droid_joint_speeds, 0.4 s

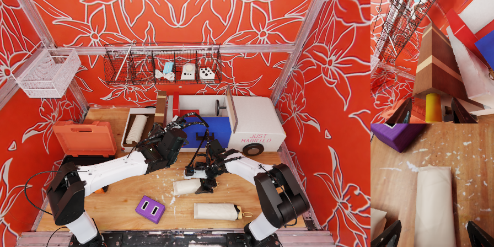R joints 24 91 49 -35 -36 -69, 226 -92 54, -8 61 -79, 99 14 0, 87. L joints -52 99 75 -10 -65 21, 383 61 247, 93 28 -24, -1 -64 -77, 50. Camera -127 -54 874, 65 1 -76, 0 -100 -1

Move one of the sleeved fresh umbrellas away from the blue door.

[0.03, 0.09, -0.07, 0.12, 0.01, 0.02, 0.05, 0.00, 0.00, 0.00, 0.00, 0.00, 0.00, 0.45]
